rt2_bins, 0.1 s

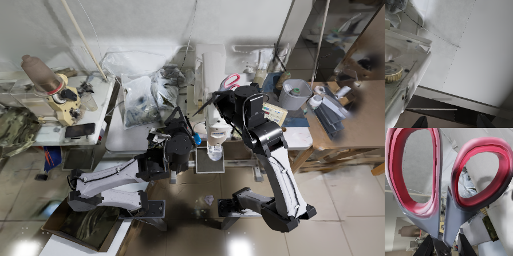R 271 -107 463, 86 37 -35, -17 -43 -89, 27. L 217 21 439, 100 -1 -2, 2 33 94, 53. Camera -192 -28 985, 54 1 -84, -1 -100 -3

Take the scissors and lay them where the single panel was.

0 131 137 125 130 128 132 255 130 127 129 128 128 127 107
